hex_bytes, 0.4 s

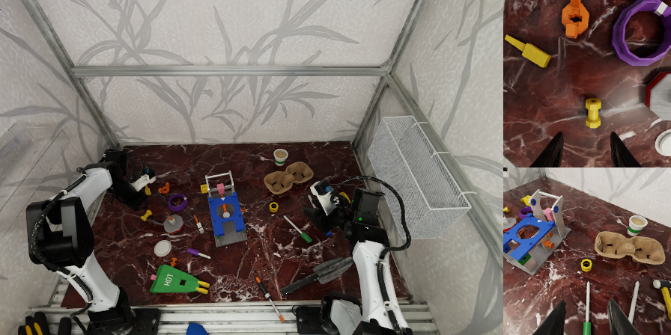R 183 693 406, -56 50 66, 76 0 65, 42. L -412 810 487, 8 98 16, 86 1 -51, 45. Camera 892, 0 78 63, 100 0 0

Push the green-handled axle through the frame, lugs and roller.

8008008008008008008E282580C89B7EA71D80D830
